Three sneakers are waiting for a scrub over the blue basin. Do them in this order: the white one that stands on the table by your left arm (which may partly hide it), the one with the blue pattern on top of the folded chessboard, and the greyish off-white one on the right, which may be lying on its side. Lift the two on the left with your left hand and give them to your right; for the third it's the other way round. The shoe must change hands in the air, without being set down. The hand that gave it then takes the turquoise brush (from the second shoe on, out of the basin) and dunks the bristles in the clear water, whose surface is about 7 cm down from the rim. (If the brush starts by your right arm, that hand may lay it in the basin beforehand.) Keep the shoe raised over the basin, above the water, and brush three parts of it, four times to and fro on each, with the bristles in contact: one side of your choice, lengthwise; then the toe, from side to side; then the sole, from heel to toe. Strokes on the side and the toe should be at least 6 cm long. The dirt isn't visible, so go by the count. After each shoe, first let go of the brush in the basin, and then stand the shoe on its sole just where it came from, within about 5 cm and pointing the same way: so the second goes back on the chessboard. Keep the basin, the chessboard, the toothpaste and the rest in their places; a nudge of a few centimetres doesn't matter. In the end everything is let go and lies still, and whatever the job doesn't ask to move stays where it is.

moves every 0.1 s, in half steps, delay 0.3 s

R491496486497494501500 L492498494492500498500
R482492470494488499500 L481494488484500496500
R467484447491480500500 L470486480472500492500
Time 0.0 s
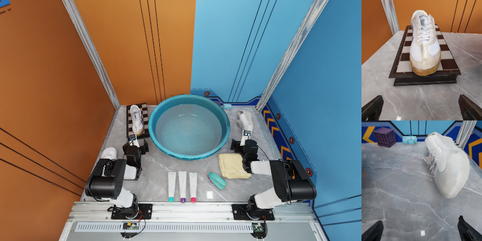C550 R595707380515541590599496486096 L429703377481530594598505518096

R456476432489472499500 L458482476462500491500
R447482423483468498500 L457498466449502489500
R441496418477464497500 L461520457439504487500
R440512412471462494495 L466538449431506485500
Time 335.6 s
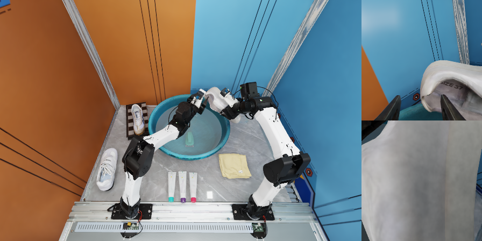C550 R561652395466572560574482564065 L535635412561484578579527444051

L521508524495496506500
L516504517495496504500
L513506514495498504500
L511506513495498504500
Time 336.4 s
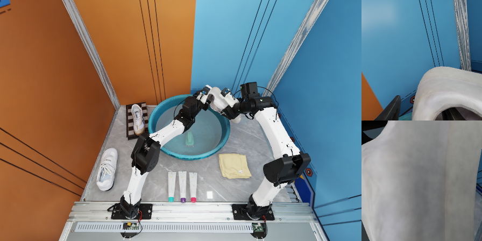C550 R562652395467573560575482564065 L541637419561489578578527443051

L503504504
R496498498 L501504503
R496498498 L502504501
L498504499
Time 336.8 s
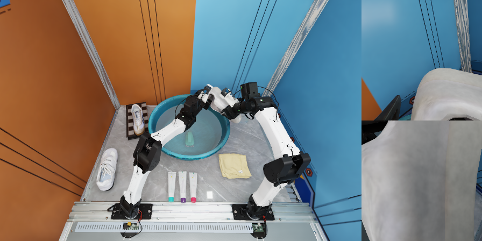C550 R562652395467573560575482563065 L542637420561489578578527443051

L497504496
L497504496499498502460
L496504498499498502460
L494504499499498502468
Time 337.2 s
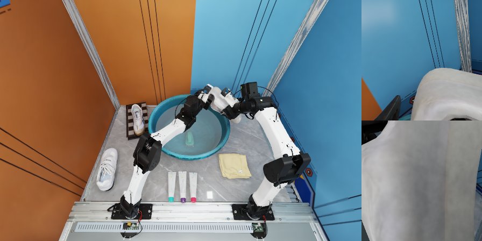C550 R562652395467573560575482563065 L542638420561490579578527443051

L495498497495500493480
L496496495495502493482
L497496494495502493482
L497496494497502494483
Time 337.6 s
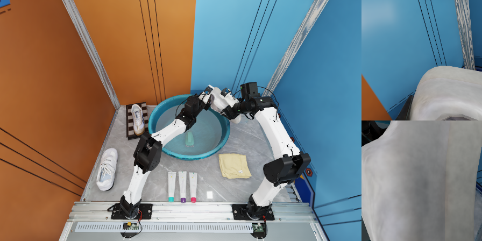C550 R562652394466573560575483563065 L542639420560491580578532446019

L498494495498502495490
R500496504 L498490495
R499496506 L498486495
R499494506 L498486495
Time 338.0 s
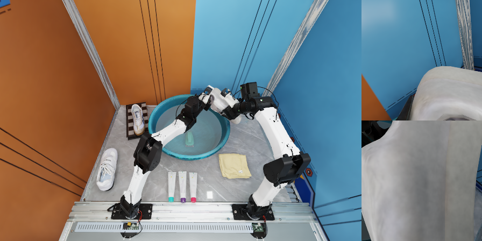C550 R562653394467574559575483564064 L542640420560492580578529445018

R499496506 L498486495
R499496506 L498486495
R499496506 L498486495
R499496506 L500486496
R500496504 L500488496
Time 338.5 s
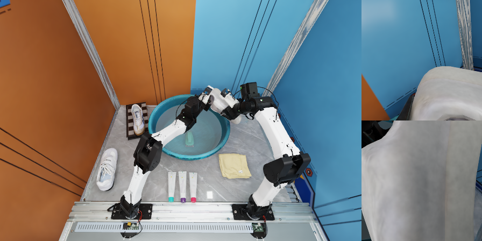C550 R562653394466574559575483564064 L542640420559492580578528445018

R500496504 L501488494
R500496504 L500488496
R503498504 L502490496
R503498504 L502492496
R504500502 L502492496
L501494498
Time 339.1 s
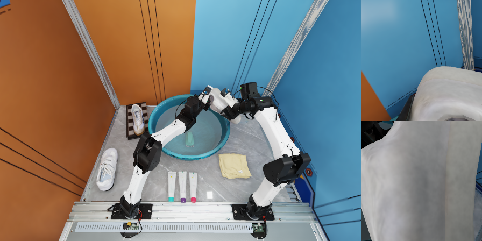C550 R561652394466573559575483564064 L541639420559491580579528445018

R504500502 L501494498
R504502502 L502496496
L504496497
L503496499
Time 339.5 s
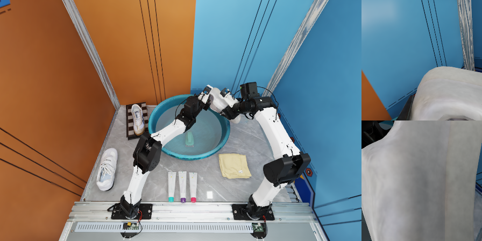C550 R561652394465572560574483565064 L541639420559491580579528445018

L504498497
L503496499
L503498499
L504496497
L504498497
L503498499
R503502499500502500532 L504496497
R503502499500502500532 L504498497
R503502499498502499528 L501496498
R504522484488502498500 L492484503506494497490
R504526484485502499500 L491482504507492499490
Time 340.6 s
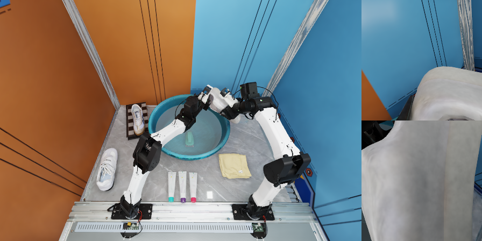C550 R561649397465568564574479564094 L542641419562494578577527442018

R504526484485502499500 L491482504507492499490
R504526484485502499500 L491482504507492499490
R512504468485502499500 L491482504507494499490
R520478452487502500500 L490482506505494498490
R522448444491504500500 L482476513507494499490
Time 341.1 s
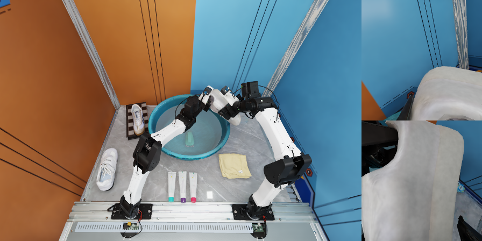C550 R561649396465568564574478564095 L543641419562494578576527441018

R522424439496504503500 L476470519506494501490
R519416433496504503500 L476466521506494501490
R514438442495504502500 L478476520
R503460454492508503500 L459484535501496512490
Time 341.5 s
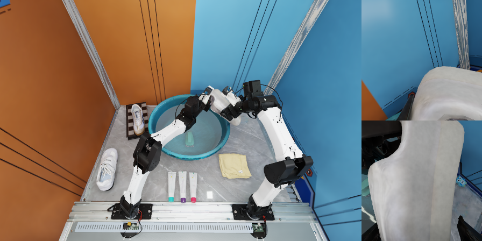C550 R563644391466571562575480563095 L543639419562493578577529442018

R491480469487512503500 L443490549501496521490
R484484478487516504500 L429486558501496528490
R474498489488518505500 L423486557502498530490
R471526496484518505500 L429496551500502534490
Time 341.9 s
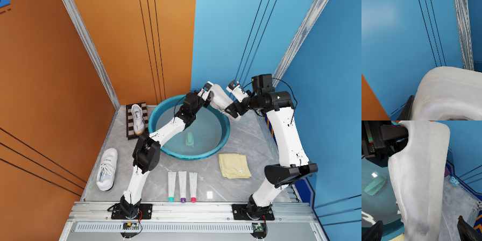C550 R565632385468569565578480560095 L539631422560489579577533446017

R472546501481520506500 L438512547497506537490
R468556501481520506500 L440522539494510537490
R463562501485522508500 L437530535492514537490
R460552499491522509500 L436544537488514537490
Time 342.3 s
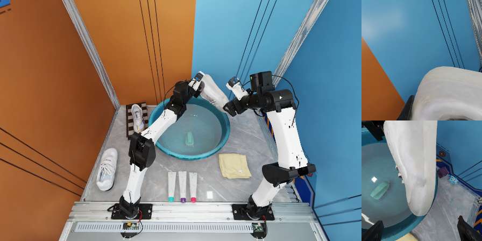C550 R560629383470569566582483554095 L524620429558489581575545452017

R455544495498524512500 L433552526484516535490
R453538496503526515500 L433554517483520534490
R452544498503526515500 L436566510479522532490
R451550504504526513500 L442564495476524528490
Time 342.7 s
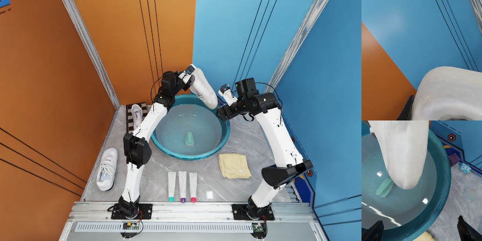C550 R553642381475576560587490549095 L511612432561492579568557453017

R452556511504526513500 L444558482476524524490
R452560514503526513500 L449552469476524519490
R451558515503526513494 L451540455478524516490
R451556517502526510494 L454534445480524512490
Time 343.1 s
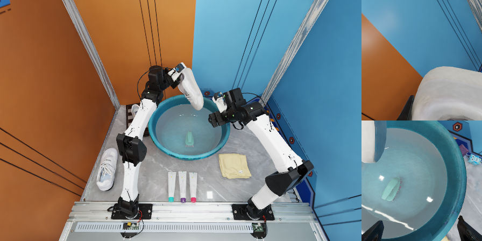C550 R545653379478577560592495540095 L499615433566504575557562446017

R450564519500524509500 L457540444478522511490
R448576523496524507500 L462556447476520508490
R447590524492524503500 L465570450474518507490
R447594524490524502500 L466580453472516506490
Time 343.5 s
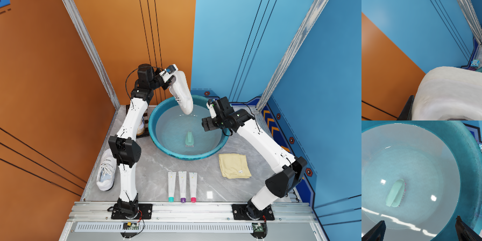C550 R538661378481576562595500530090 L490614426571509569549564441017

R444592521489522499494 L468578452473516504490
R444588521489522499494 L468574449474514502490
R444584521490524497500 L469570446475514501490
R460554520494518499500 L480558460479512501490
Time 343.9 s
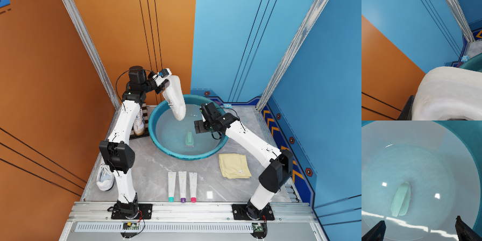C550 R529674381485579560598502521087 L484617419574515565544563436017

R463540519496518500500 L484556465480512499490
R468532517496516498500 L487558469481510497490
R465536516496516498500 L484566469479508498490
R470548505492512494500 L484560474479508498490
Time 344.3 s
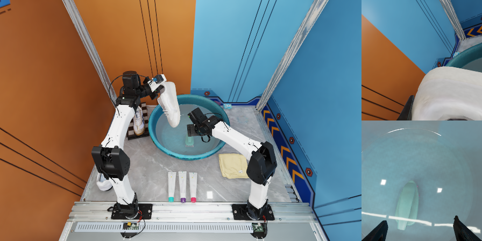C550 R522685382491582556599502513084 L480620412576517563542561433017

R480550499491510491500 L486550479483508498490
R486542502491510491500 L490548481483508498490
R490534502493508492500 L490550484481508497490
R491530500493506492500 L494550486481508497490
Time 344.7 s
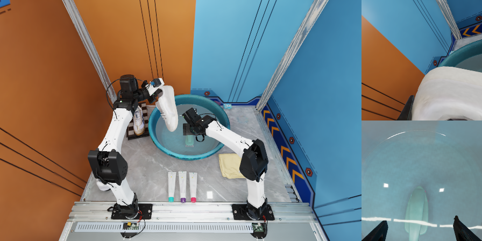C550 R516688384493582556600504507084 L478623407576519562542559431017

R492532498493506492500 L493552487481506497490
R492534498493506492500 L493552487481506497490
R490536497494506490500 L491552486481506497490
R495534497494504490495 L492550489481506497490
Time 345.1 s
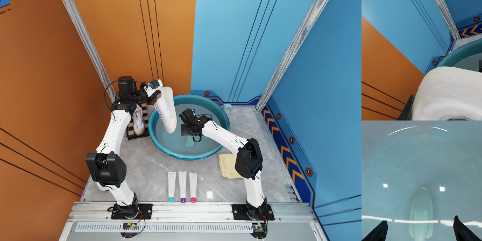C550 R514690385494583555600504503084 L477623405577519561541559430017

R500528496494502490500 L495548493481506497490
R505524496494502490500 L497546496481506497490
R504520497496502491500 L498548499481506497490
R504520497496502491500 L498548499481506497490
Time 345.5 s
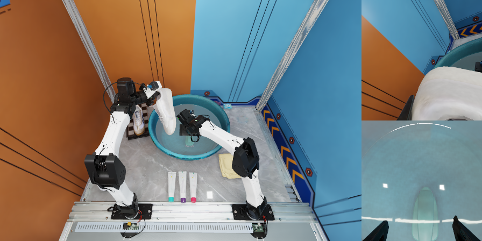C550 R512692385496584555600504502080 L476624404577519561542559430017

R504524497496500491500 L498548499481506497490
R505524496496500491500 L498544499483506498490
R502516496497500494500 L498536499486504497490
R501506498 L499530502488504498490
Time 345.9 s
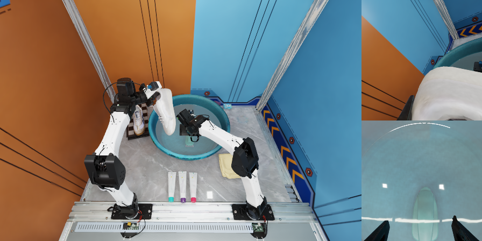C550 R512693385497584554600503501080 L476625403577519560541558429017

R500498500 L501524503489502499490
R500494500 L500516504494500499490
R499496502 L501512507
R499496502 L501510507
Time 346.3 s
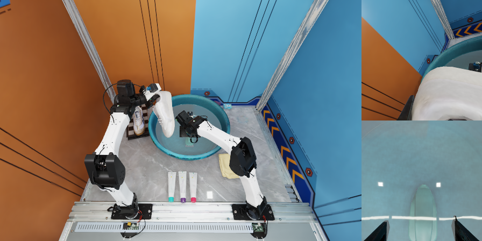C550 R513695385500585552600499501080 L476628402579521558540554426017

R499496502 L501508507
L500506504
hold
hold
